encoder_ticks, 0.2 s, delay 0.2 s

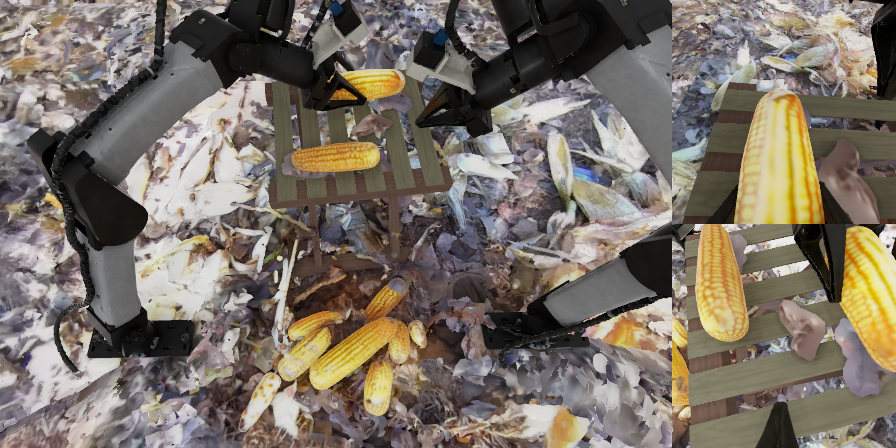R joints 28 93 108 -77 -34 -45, 270 -141 329, 8 68 -73, 99 -14 -2, 0. L joints -40 121 126 -45 39 22, 356 -42 313, 5 -87 -49, -99 -11 9, 47. Camera -94 -5 745, 42 0 -91, -2 -100 -1
2362,3104,3273,1172,1656,1532,0,1598,3420,3483,1533,2495,2301,47

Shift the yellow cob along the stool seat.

2362,3104,3272,1172,1656,1532,0,1599,3382,3469,1537,2459,2261,2
